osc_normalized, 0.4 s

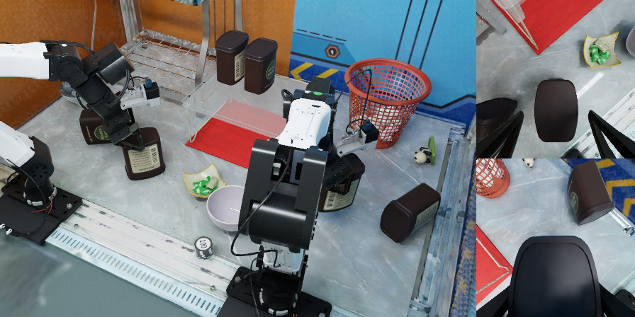R 246 -324 136, 34 -31 -89, -69 -72 -1, 72. L 187 149 124, 32 -29 -90, -68 -73 0, 95. Camera -437 -434 807, 66 32 -68, 44 -90 0

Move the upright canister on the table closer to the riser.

[0.105, 0.144, -0.222, -0.015, -0.013, 0.020, 0.35, 0.026, -0.021, -0.112, 0.003, 0.019, 0.011, -1.00]
